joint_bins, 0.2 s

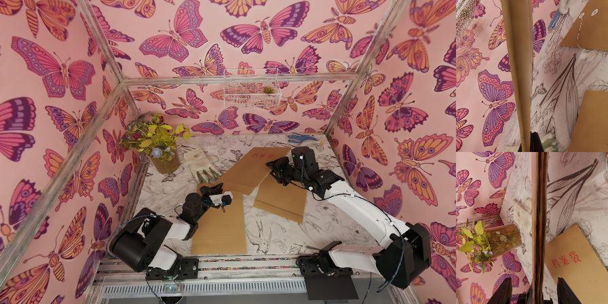R joints 26 73 58 -23 -11 81, 326 -105 231, 61 53 -59, -45 -38 -81, 40. L joints -30 83 11 64 8 56, 300 107 142, 79 -60 -13, -43 -38 -82, 3. Camera -126 73 891, 64 0 -77, -2 -100 -2

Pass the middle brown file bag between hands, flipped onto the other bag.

127 129 129 127 126 128 95 128 128 128 128 128 128 0
